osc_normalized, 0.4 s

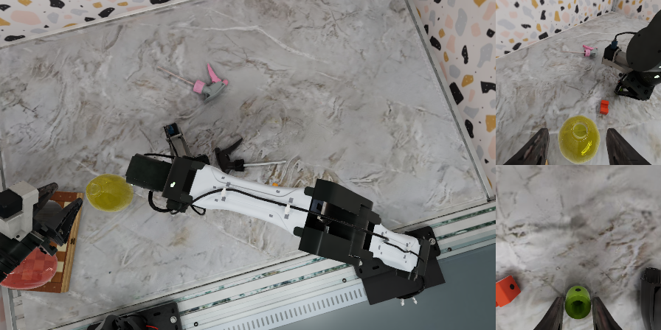R 310 98 25, 34 2 -94, 8 -100 1, 29. L 291 311 187, 62 -64 -44, -71 -70 1, 53. Camera 155 0 764, 17 -4 -98, -27 -96 0

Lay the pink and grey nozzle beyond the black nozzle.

[-0.029, -0.010, 0.148, 0.005, 0.007, 0.005, 0.04, 0.000, 0.000, 0.000, 0.000, 0.000, 0.000, -0.15]
